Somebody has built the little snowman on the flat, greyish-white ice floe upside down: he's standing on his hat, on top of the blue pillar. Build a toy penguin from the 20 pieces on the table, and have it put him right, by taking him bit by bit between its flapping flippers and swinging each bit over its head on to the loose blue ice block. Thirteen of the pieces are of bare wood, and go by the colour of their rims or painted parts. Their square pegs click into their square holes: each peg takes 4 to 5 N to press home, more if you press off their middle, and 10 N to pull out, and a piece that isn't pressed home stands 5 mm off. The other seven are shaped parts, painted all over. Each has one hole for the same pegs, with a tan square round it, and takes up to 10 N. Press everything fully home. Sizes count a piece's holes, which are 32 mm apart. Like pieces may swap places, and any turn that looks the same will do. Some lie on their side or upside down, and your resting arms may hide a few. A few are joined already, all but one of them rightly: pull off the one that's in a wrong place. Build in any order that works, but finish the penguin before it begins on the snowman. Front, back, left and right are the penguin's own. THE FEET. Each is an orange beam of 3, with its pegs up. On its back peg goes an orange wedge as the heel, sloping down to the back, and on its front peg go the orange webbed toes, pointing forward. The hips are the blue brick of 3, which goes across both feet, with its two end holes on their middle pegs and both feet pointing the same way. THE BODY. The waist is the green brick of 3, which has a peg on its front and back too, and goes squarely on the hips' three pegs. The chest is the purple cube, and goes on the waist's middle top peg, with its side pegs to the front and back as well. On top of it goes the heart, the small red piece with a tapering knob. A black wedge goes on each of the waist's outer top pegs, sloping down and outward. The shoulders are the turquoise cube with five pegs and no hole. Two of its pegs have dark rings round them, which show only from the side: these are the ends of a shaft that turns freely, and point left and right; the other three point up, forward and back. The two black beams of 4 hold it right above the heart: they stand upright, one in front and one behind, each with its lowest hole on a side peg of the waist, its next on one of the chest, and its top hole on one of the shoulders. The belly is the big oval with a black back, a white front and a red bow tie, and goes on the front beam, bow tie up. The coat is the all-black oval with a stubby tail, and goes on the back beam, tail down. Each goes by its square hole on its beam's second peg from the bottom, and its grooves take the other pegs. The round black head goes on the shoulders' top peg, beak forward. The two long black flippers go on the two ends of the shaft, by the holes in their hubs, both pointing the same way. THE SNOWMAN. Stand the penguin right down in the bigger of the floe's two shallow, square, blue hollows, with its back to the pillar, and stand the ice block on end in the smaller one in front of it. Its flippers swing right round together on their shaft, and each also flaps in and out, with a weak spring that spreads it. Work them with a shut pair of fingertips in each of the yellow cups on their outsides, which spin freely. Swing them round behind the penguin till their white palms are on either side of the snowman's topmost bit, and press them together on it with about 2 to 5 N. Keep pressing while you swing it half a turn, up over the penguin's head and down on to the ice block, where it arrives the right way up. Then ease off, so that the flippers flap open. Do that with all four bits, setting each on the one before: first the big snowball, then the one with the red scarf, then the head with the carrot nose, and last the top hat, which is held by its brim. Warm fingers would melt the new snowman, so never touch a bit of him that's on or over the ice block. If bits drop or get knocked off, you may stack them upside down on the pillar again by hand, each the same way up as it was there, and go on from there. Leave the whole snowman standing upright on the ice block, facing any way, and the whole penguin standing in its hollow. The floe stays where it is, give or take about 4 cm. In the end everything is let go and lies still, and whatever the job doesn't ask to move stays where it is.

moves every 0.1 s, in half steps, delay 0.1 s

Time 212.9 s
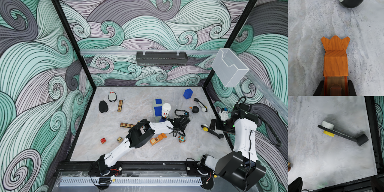C548 R620677336507597524597499474095 L575714366544572554579497439039

L497504500
L497504500
L497504500
L493496495
L489486491
L483470480
L476450473
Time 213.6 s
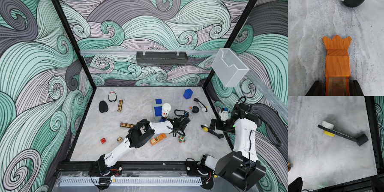C548 R620677336507597524597499474095 L574715366544572554580497440047

L471438464501502504500
L474426464
L477418459504510505500
L477420452504518507500
